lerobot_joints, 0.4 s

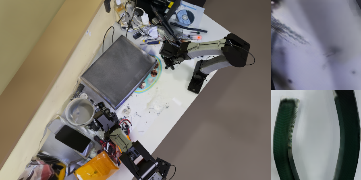R joints 4 67 25 -34 14 42, 198 -335 21, 24 -22 -95, -63 -78 2, 38. L joints -22 108 55 -5 10 15, 380 123 14, 41 -36 -84, -64 -77 1, 14. Camera 142 246 1198, 13 -27 -96, -90 -43 -1
{"right_j1.pos": 4.2, "right_j2.pos": 67.3, "right_j3.pos": 25.2, "right_j4.pos": -34.5, "right_j5.pos": 13.5, "right_j6.pos": 41.6, "right_grip.pos": 41, "left_j1.pos": -22.0, "left_j2.pos": 108.2, "left_j3.pos": 54.6, "left_j4.pos": -4.6, "left_j5.pos": 10.3, "left_j6.pos": 14.6, "left_grip.pos": 15}

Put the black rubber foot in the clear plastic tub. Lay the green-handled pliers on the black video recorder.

{"right_j1.pos": 7.7, "right_j2.pos": 61.6, "right_j3.pos": 40.7, "right_j4.pos": -53.2, "right_j5.pos": 13.7, "right_j6.pos": 38.2, "right_grip.pos": 34, "left_j1.pos": -22.7, "left_j2.pos": 103.7, "left_j3.pos": 72.3, "left_j4.pos": -30.1, "left_j5.pos": 7.6, "left_j6.pos": 13.0, "left_grip.pos": 10}
